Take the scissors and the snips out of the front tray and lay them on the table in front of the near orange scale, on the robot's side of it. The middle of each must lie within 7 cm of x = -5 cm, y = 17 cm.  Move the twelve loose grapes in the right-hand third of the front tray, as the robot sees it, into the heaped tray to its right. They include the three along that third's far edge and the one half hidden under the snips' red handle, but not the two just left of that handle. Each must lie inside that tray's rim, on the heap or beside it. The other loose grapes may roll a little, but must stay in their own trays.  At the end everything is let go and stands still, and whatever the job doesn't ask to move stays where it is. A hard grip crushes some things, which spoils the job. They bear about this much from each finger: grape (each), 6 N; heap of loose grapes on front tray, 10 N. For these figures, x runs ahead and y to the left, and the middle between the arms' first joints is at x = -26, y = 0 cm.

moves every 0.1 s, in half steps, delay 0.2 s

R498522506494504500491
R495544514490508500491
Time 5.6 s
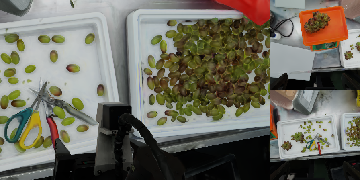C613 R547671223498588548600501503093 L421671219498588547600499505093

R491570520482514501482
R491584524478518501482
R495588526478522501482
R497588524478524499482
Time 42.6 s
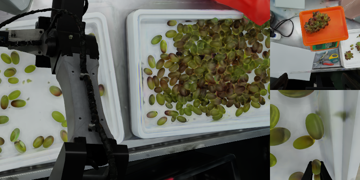C613 R549761267502599514504486599015 L420671219498588547600499506093

R502460500
R504458506
R504458506
R504458508
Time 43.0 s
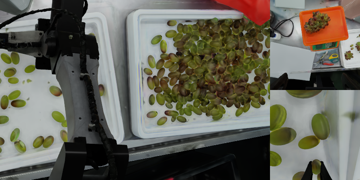C613 R549761265501599512504488599015 L420671219498588547600499506093

R504458508
R504464508
R504476508
R502494502
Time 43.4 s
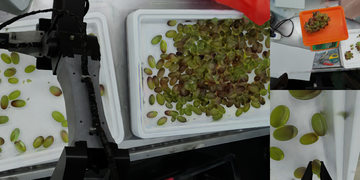C613 R549757266502599514504486599015 L420671219498588547600499506093

R502504498
R502506496
R502506496
R500506498
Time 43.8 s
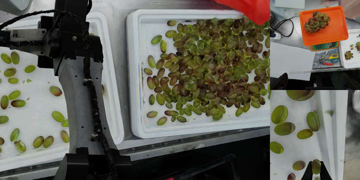C613 R549755266502599515504485599015 L420671219498588547600499506093

R500506498
R500506498
R500506498
R500506498
R500506498
R510488494498502502500
R522470491498504502500
R547460488498510502500
R566450491500516502500
R584446496502520500500
R586450496502520500500
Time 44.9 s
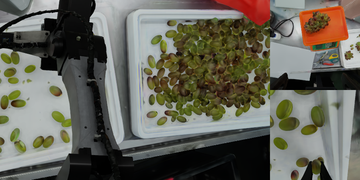C613 R552754264502599512507488599015 L420671219498588547600499506093

R584460496500520502500
R582468492500518502500
R583478490498518502500
R581490486496518502500
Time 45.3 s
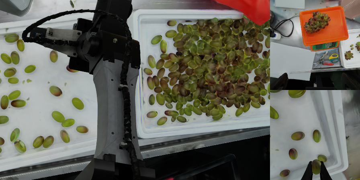C613 R566748264504599513519487597015 L420671219498588547600499506093

R581500486494518504500
R581512486492518504500
R581522484490520504500
R579524480490520506500
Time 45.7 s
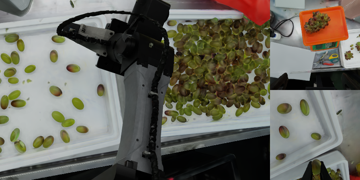C613 R582743264506599514531484594015 L420671219498588547600499506093

R579520482490520506500
R581516482492520504500
R581520482492520504500
R579526480492522506500
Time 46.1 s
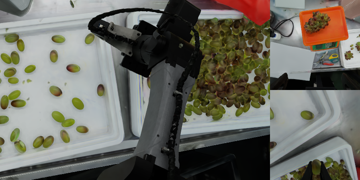C613 R596743264507599512541486590015 L420671219498588547600499506093

R573542481490520506500
R569556481490520506500
R547568482490514506500
R529572483492508506500
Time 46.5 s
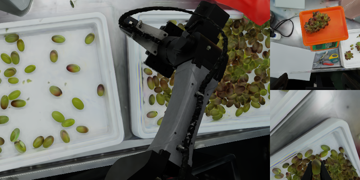C613 R610745263509599511550486585015 L420671219498588547600499506093

R511554486494504506512
R506536494496502504512
R504524498498502502506
R504524498
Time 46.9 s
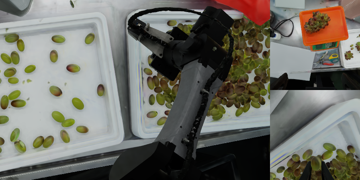C613 R613751261508599508553489584026 L420671219498588547600499506093

R504524496
R504524496
R498498496498498502500
R494468496498494502500
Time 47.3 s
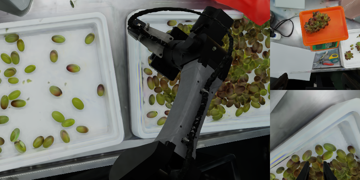C613 R613753261507599508553490584026 L420671219498588547600499506093

R482434497500488504500
R472414497500482506500
R448414494498478508500
R428412497500474510500
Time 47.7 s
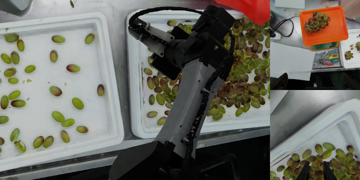C613 R613750261507600507552490585026 L420671219498588547600499506093

R406420502502472510500
R394426507504470510500
R390442507506470510500
R393456509506472510500
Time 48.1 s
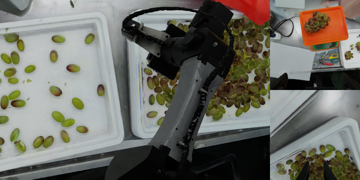C613 R603742261503600505543495590026 L420671219498588547600499506093

R397466509508474510500
R403468516510474508500
R405468518512474507500
R405470520514474507500
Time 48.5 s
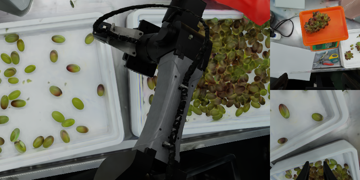C613 R587742261497600502531499595026 L420671219498588547600499506093

R405478520514474509500
R407484520514476509500
R413498520514476509500
R419506520514476509500
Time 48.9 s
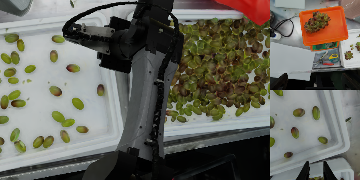C613 R573744263494600502520499598026 L420671219498588547600499506093

R443496517514482507500
R459498518514486507500
R471504517514488507500
R473510513512488507500
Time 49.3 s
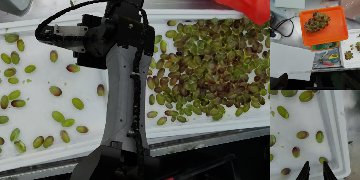C613 R564749265491600503512498599026 L420671219498588547600499506093

R469512511510488506500
R470510509508490504500
R472510507506490506500
R476510503504492506500
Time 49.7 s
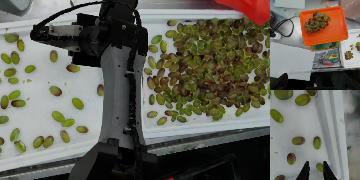C613 R562752266491599507509494599026 L420671219498588547600499506093

R478512501502492506500
R476518497500492506500
R474524495500492506500
R474522493498492506500
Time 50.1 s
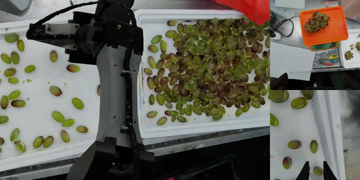C613 R561753268491599509508492599026 L420671219498588547600499506093

R478516491498492506500
R480510493498494506500
R482506493500494506500
R482506493498494506500
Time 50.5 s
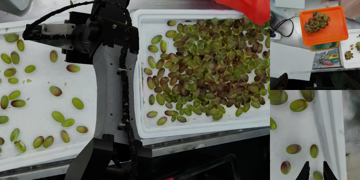C613 R560755268491599509507492599026 L420671219498588547600499506093

R482508491498494506500
R484504493498494506500
R488504491498496504500
R494502496
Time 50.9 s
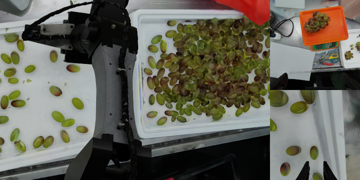C613 R559755268489599509506492600026 L420671219498588547600499506093

R498502496
hold
hold
hold
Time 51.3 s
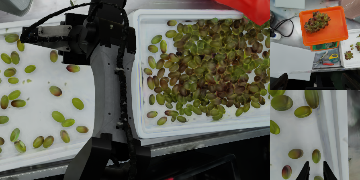C613 R558756267488599508504493600026 L420671219498588547600499506093

R500504500
R500512502
R498520504
R498528504
R498528506
R498524506
R500514508502502500495
R502508508502502500495
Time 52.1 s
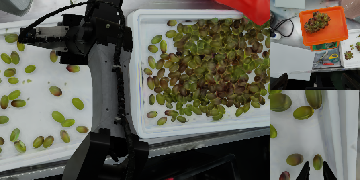C613 R557760267487599506504494600026 L420671219498588547600499506093

R502504506502502500495
R502502508504502500495
R504500508504502500495
R502500506502502500495
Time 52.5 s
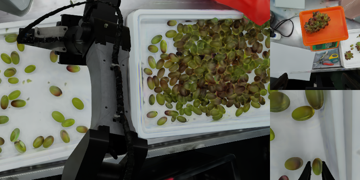C613 R557761267487599506504494600018 L420671219498588547600499506093

R502500504
hold
R502500504
R502500504
